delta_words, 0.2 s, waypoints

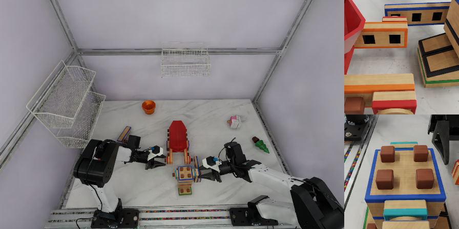R 131 765 293, -93 37 -7, -7 1 100, 31. L -41 827 382, 93 38 1, 1 -1 -100, 37. Camera 878, 0 76 65, 100 0 0

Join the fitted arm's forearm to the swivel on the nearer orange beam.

R close 31 L away 2 tipaway 1 close 1
